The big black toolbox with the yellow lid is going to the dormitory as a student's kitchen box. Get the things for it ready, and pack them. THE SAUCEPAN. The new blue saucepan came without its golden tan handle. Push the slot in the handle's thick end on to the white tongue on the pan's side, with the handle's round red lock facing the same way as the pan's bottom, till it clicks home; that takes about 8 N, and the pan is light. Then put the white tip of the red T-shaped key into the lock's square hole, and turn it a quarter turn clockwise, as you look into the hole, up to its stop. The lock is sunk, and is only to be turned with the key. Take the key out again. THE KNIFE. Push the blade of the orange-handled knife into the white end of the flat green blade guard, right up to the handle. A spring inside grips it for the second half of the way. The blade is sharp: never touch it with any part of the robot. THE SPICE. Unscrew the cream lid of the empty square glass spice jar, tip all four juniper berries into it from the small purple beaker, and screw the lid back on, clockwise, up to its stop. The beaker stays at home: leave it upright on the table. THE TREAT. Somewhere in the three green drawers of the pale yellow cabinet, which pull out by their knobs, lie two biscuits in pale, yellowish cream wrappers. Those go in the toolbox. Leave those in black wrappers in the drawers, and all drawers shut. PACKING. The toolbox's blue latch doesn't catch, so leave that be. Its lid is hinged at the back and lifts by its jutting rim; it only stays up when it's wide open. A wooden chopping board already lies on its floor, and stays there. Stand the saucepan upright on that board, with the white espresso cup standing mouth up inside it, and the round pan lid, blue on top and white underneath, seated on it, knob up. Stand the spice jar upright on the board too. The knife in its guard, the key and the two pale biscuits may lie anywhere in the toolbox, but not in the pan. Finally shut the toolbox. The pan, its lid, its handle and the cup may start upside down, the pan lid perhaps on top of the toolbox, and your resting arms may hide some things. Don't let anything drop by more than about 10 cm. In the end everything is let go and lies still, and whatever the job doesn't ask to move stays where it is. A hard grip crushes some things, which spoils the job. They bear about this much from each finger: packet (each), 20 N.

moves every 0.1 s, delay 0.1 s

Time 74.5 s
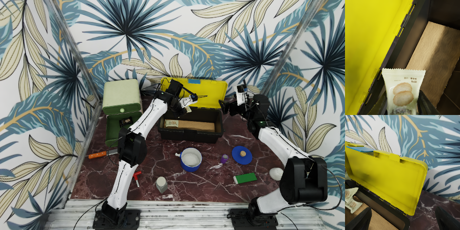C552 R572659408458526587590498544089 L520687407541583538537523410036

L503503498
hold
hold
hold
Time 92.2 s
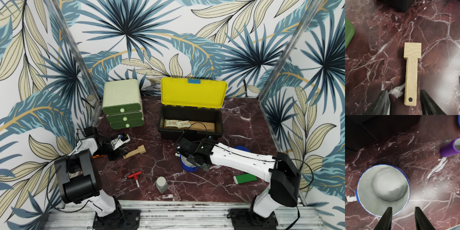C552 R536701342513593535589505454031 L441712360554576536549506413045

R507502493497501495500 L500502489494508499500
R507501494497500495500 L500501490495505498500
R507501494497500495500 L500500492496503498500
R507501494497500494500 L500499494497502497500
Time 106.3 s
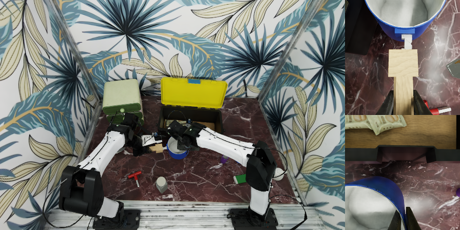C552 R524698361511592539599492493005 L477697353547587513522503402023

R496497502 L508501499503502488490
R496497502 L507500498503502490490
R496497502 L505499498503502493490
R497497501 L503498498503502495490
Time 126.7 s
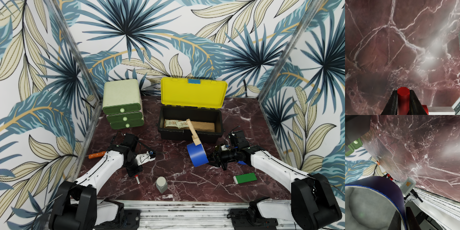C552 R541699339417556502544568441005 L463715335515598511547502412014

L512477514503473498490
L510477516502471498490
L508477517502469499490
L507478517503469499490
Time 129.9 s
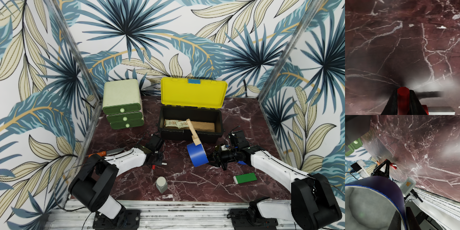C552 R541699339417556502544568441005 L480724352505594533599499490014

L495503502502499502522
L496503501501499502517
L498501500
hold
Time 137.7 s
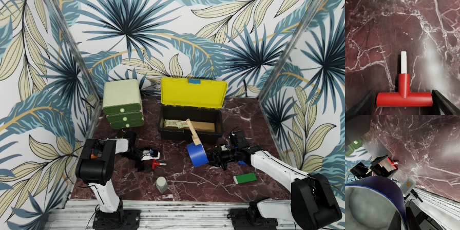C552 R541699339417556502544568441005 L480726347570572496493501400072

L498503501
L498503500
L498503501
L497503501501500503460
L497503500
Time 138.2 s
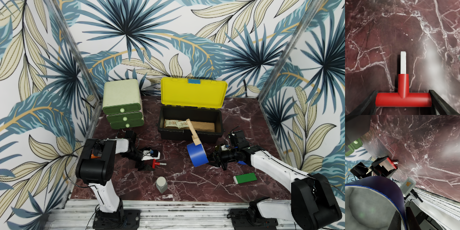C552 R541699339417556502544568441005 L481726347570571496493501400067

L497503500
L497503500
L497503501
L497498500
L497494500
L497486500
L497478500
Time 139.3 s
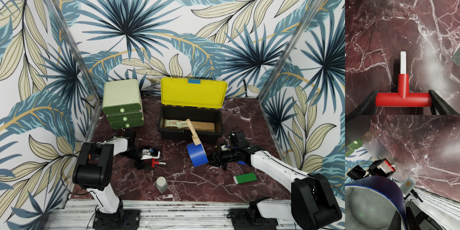C552 R541699339417556502544568441005 L480721346568573496493502400067

L499488501
L500489503
L500489504
L500489504
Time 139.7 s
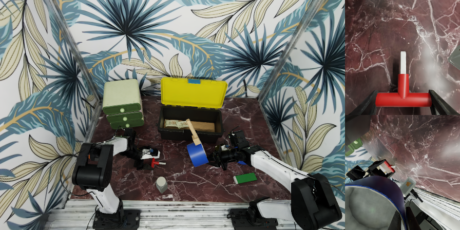C552 R541699339417556502544568441005 L480721346568574495493500400067

L500490504
L500493502
L500497501
hold
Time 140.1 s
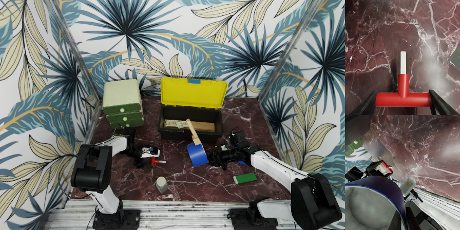C552 R541699339417556502544568441005 L480718347568574496493502400067

hold
hold
hold
R506498493500501501496 L499491505498499499490
R512495486 L498481509497499499490
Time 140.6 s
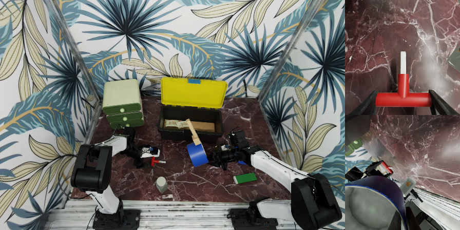C552 R541699339417556502544568441005 L480718347568574496493501400067

R519492475500503502496 L499469513495498499490
R522491464499504502496 L499464512492498499490
R520493462497503503496 L498468506490497499490
R511496465496503504496 L500468502487496499490
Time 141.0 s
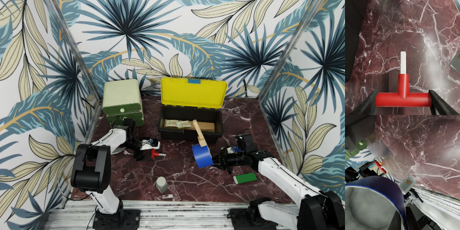C552 R547695335417555509540570441005 L480707354568574497493503400067

R504499469495504504496 L503468499484496499490
R500501470494505505496 L505465501483495498490
R490503482494507506496 L510464500481495498490
R480506493494508505496 L514465496479494497490
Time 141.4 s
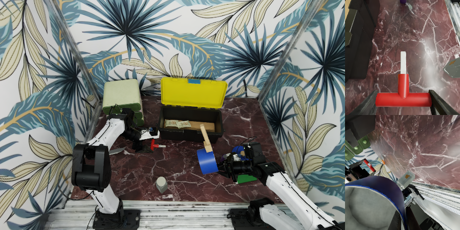C552 R549693327415552514534572440005 L480694358567574496498496400067

R474508503496509505496 L518466493478494497490
R472508518498511504496 L525469488477494497490
R470505530502512504496 L530471485477494497490
R470503535503512504496 L531475485477493497490
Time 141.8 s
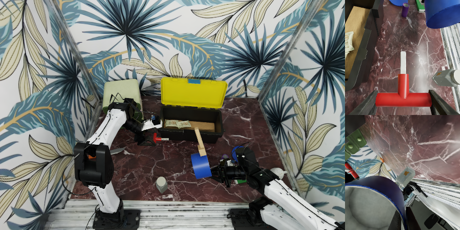C552 R541696324414550512531568434005 L485681359569572490503483401067

R475501533505511504496 L531482483478493497490
R481496528507509504496 L529489484480493497490
R485494524507507504496 L527494485483494497490
R488494520507506504496 L524495489486495497490
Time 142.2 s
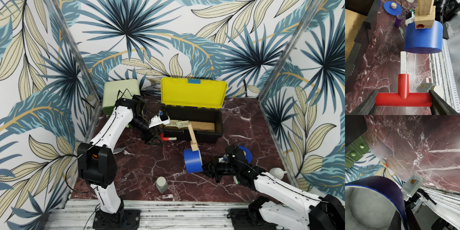C552 R533700330415550516526567430005 L494675355570569482508467406067

R491493517506505503496 L519496493490496497490
R493491514507504503496 L516497495493497497490
R495491511506503503496 L514498496495497497490
R496491509506503502496 L514499496497498497490
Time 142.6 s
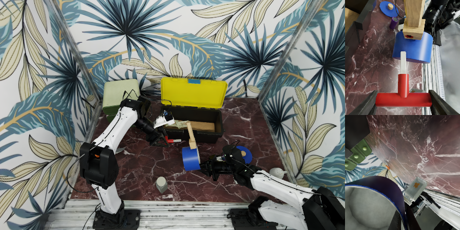C552 R531701333415549518524567430005 L499674352571567478512458410067

R497492509505503502496 L514499496497499497490
R497493508505503502496 L513499495498499496490
R498492508505502502496 L513499494498499496490
R498493507505502502496 L511499495499499496490
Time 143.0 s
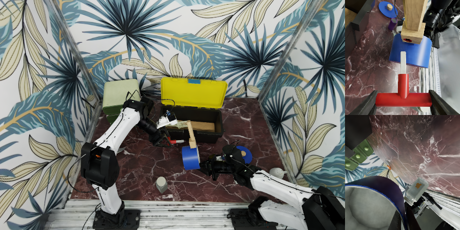C552 R531700334415548520523568431005 L502674351571567477513455412067

R499496504503501501496 L509498497499499496490
R499497503 L507498499500500496490
L505499499500500496490
L505499499501501497490
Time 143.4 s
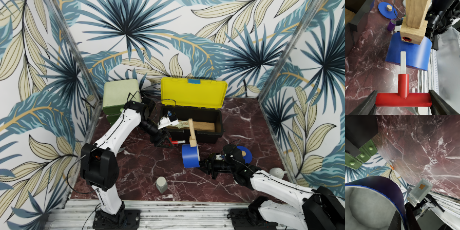C552 R531698335414547522521571433005 L503674350571566477514454413067

L505499498501501497490
L504499499501501497490
L502499499
hold
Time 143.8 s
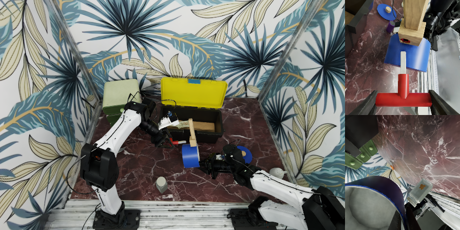C552 R531698335414547522521571433005 L504674350573565477513454412067

hold
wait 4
L504502501499502500490
L508502502498504500490
L512503503497505499490
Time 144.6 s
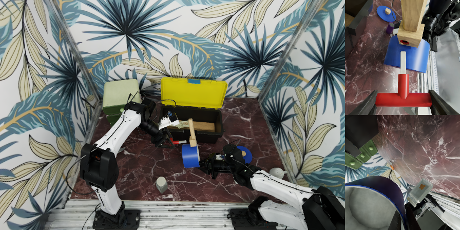C552 R531698335414547522521571433005 L504674350573564476512454412067

L514504505496506499490
L510506504496505500490
L505505502496503500490
L502504500497502501490
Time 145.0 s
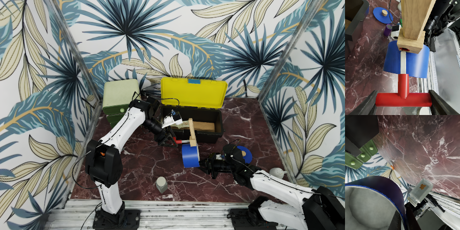C552 R531698335414546523521571433005 L508674351573563473508453412067

L502503500497502501490
L504503501
L507502501
L506503501
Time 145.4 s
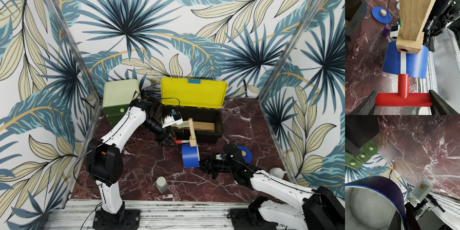C552 R531698335414546522521571433005 L508673351573562471507452413067

L504503500
L502503501
L502504501
L501503501
L501502501
L501500501
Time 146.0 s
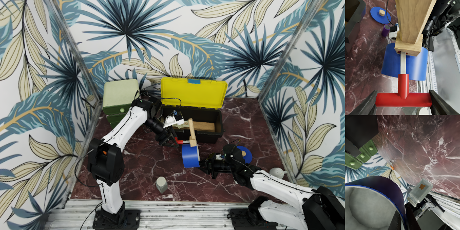C552 R531698335414547522521571433005 L509674351572562470506452413067

L501499500
L500498499
L500498499
L500497499
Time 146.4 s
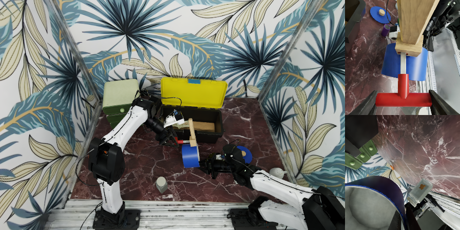C552 R531698335414547522521571433005 L509673351572562470506451413067

L500497499
L501497499
L501496499
L501496499
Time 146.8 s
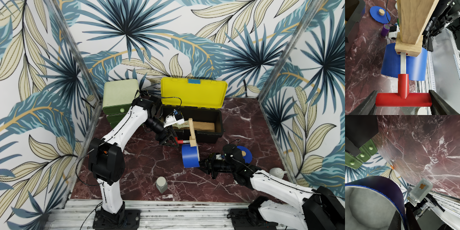C552 R530698335414546522521571433005 L509673351572562470506450413067

L501497499
R501502499 L502499500500501497490
R501502499 L502501500501501494490
R501502499 L503503501501502491490
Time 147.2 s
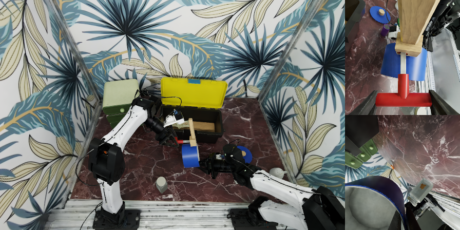C552 R530698335414546522521571433005 L509673351572562470506450413067

R501502499 L504505501501503488490
R501502499 L504505502503503487490
L505506501504504485490
L504505501503503488490
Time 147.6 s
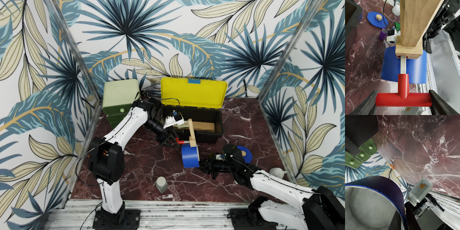C552 R530698335414546522522571433005 L510674351576556468500451413067

L504505502505503488490
L504505504506503487490
L503504503505502489490
L502502502503501492490
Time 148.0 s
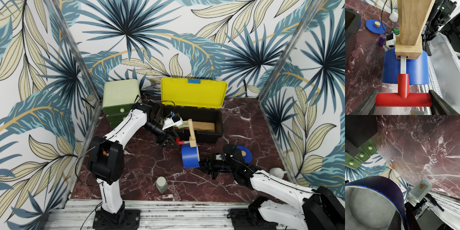C552 R530698335414547522522571433005 L511676351581550469494454411067

L502501502502501495490
L501500501502501496490
L501500501501500496490
L501500501501500496490
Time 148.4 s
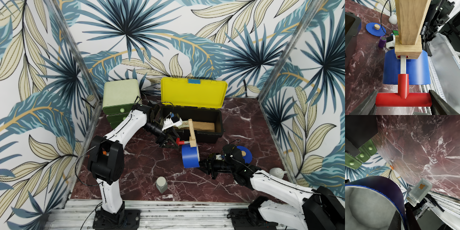C552 R530699335414547522521571433005 L511676351582548469492456411067

L501500501501500497490
hold
hold
hold
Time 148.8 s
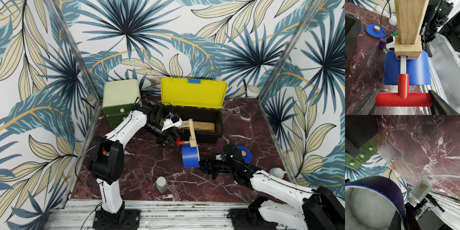C552 R531699335414547522521571433005 L511677352583547469491457410067

hold
hold
L500499500504499499490
L500500500508498498490
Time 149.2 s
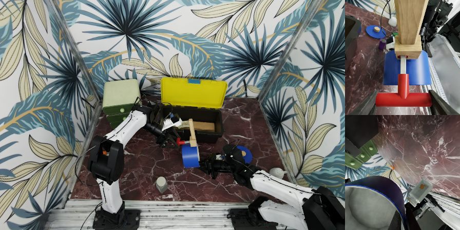C552 R531698335414547522521571433005 L512677352583546469490457410067

L500499501511497498490
R499498501 L499497502514496499490
R499498501 L499496502518495500490
R499498502 L500496503523493501490
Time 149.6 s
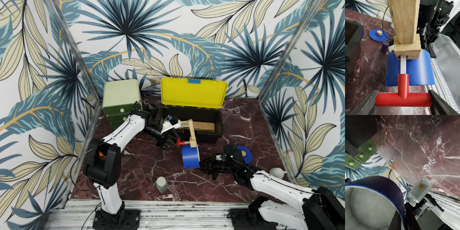C552 R531699334414547522522571433005 L512678351586544475490465407067

R500499502 L500496504526492502490
R500499503 L501496506528491503490
R500499504 L503496507528491503490
R501499504 L503497508528490502490
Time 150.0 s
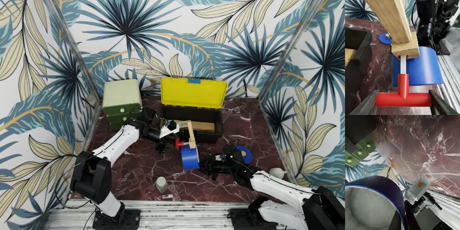C552 R530699333413546520523571434005 L511677350587547490496486401067

R501499504 L503497508528490502490
R501499504 L503497508528490502490
R501499504 L503496507527490501490
R501499504 L503496507527490501490
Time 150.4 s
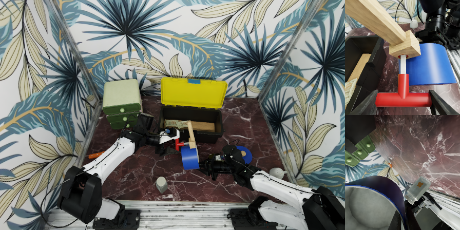C552 R530699333414546519523571434005 L511677350587548509504513401067

R500499504 L503496507527490501490
R500498504 L503495507527490500490
R500498504 L503494506527490500490
R500498503 L502494505528490500490
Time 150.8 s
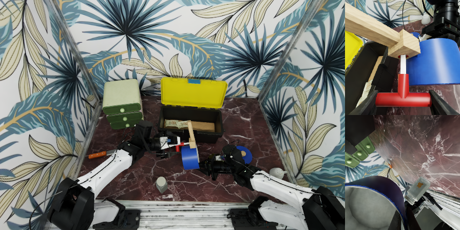C552 R530699333414547520523570433005 L511678350586543528511537408067

R499497503 L502493505529490500490
R499497503 L502493505529490499490
R499497503 L502493505529490499490
R499497502 L502493504529491499490
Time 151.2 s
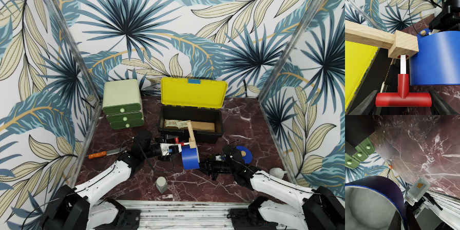C552 R530699334414547520523570432005 L511678350583534545518559421067

R499496502 L501492504529491499490
R499496502 L501491503529491499490
R499496501 L501491502528490499490
R499497501 L501492502528491499490
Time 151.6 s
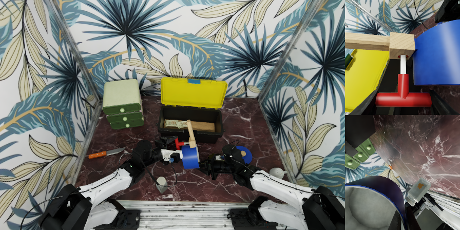C552 R530699334414547521522570432005 L511678351579520558524577441067

L501493502528491499490
R499498500 L501493501528491499490
R499498499 L500493500521493499490
R499498499 L500493499513495499490
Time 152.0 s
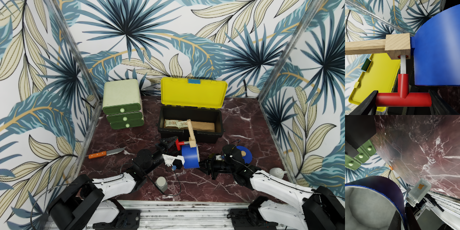C552 R531699334415548522522570432005 L511678351574505567527589463067

R498498499 L500493499507497499490
R499498499 L500494499505497499490
L500496499503498499490
R500501497 L500498498
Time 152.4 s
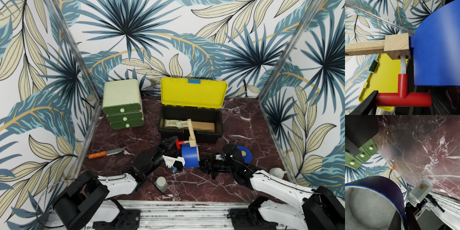C552 R530698335414546522521571433005 L511677351573499568528591471067

R500502497
R500502497
R500502498
R500502498
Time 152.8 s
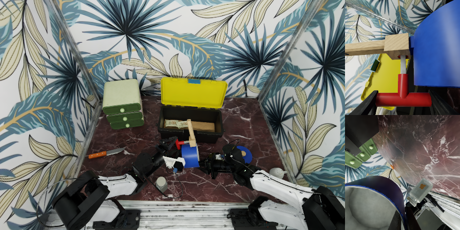C552 R530698335414546522522572434005 L511677351572498569528592472067

R500502498
R500502498 L501499499505499501490
R500502498 L501499499509497502490
R500502498 L501499499509497502490
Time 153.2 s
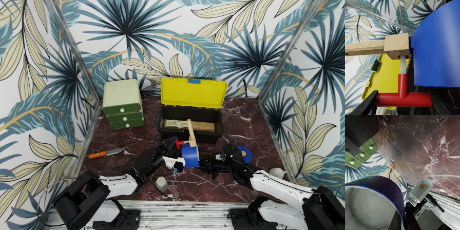C552 R530698335414546522522572434005 L511676351571497570529592475067

R500502498 L501499499506499502490
R500502498 L501499499503500502490
R500502498
R500502498
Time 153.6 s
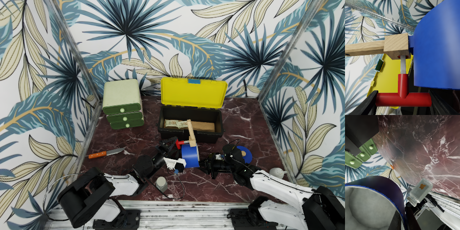C552 R530698335414546522522572434005 L511676351570494571529594479067

R500502498
R500502498
R500502498
R500502498
R501502498
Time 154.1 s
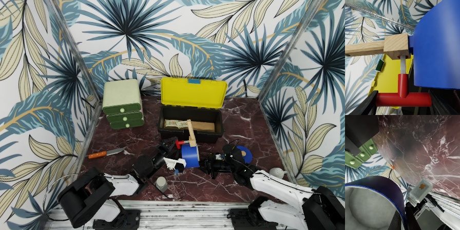C552 R530698335414546522522572434005 L511676351570494571528594480067

R501502498 L501500499495502501490
R501502499 L501501499490504501490
R501502498 L501501499485505501490
R501502500 L502502501481507500490
